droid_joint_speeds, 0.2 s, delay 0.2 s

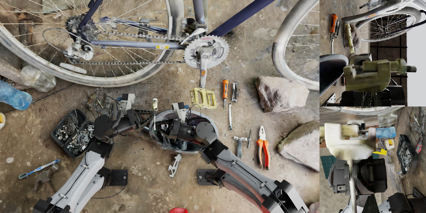R joints 40 63 22 37 -34 91, 199 28 224, 28 96 -5, -7 -4 -100, 0. L joints -21 57 23 33 47 -90, 238 39 242, 38 -93 -2, 3 -1 100, 5. Camera 50 19 910, 31 -1 -95, -1 -100 1

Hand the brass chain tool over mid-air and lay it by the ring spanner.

[-0.01, 0.01, 0.02, -0.03, -0.01, -0.02, 1.00, 0.00, 0.00, 0.00, 0.00, 0.00, 0.00, 1.00]
